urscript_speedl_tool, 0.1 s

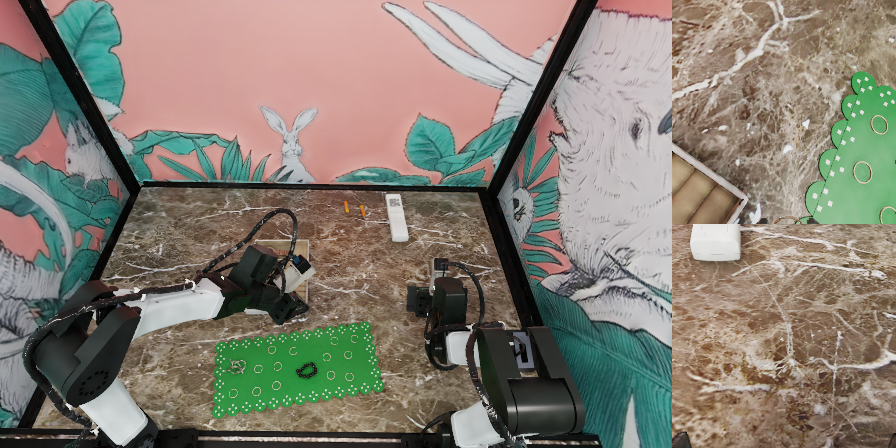R 257 827 464, 11 55 83, 99 -8 -8, 91. L -66 807 403, 66 73 19, 55 -30 -78, 18. Camera 884, 1 78 63, 100 -2 0

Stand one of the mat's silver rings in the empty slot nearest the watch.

speedl(in_tool([0.000, 0.000, 0.000, 0.00, 0.00, 0.00]), a=5) # right
rq_move(0) # right
speedl(in_tool([0.044, -0.056, -0.026, 0.18, -0.45, -0.58]), a=5) # left
rq_move(216) # left
